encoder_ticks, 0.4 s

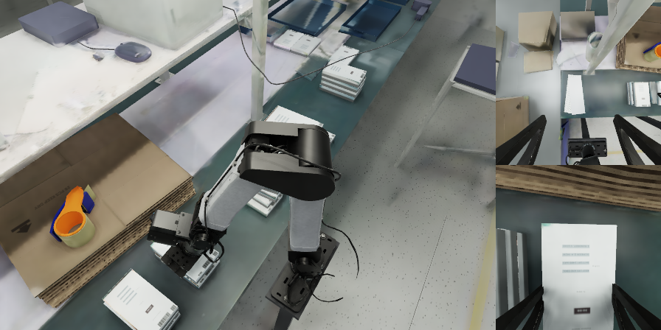R joints 30 96 33 -7 12 27, 270 -199 73, 38 -2 -92, 0 -100 2, 85. L joints 13 76 98 -83 7 12, 275 357 422, 50 -2 -87, -2 -100 1, 94. Camera -44 -4 834, 35 -53 -77, -82 -57 1
2390,3144,2422,1965,2189,2359,85,2198,2912,3167,1099,2133,2184,94

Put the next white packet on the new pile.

2394,3201,2409,2031,2211,2364,78,2198,2912,3167,1099,2133,2184,95
